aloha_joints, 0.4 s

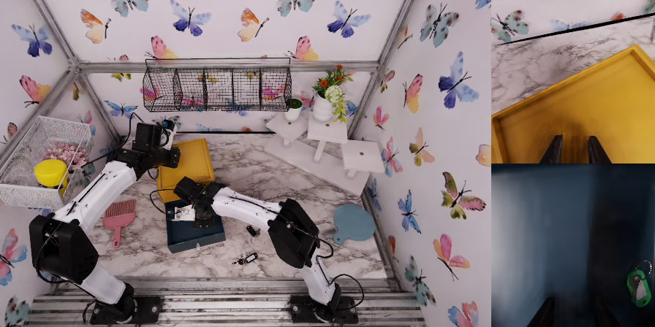R joints 59 120 99 -51 5 -40, 269 92 100, 24 24 -94, 96 8 26, 33. L joints -16 94 84 -33 0 0, 449 186 237, 70 -18 -69, -25 -97 -1, 21. Camera -117 -62 893, 62 0 -78, 0 -100 0
[-0.286, 1.648, 1.460, -0.584, -0.006, -0.005, 0.24, 1.029, 2.086, 1.729, -0.885, 0.090, -0.706, 0.38]

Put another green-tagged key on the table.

[-0.282, 1.665, 1.433, -0.638, -0.003, -0.003, 0.23, 1.057, 2.000, 1.512, -0.518, 0.363, -0.881, 0.29]
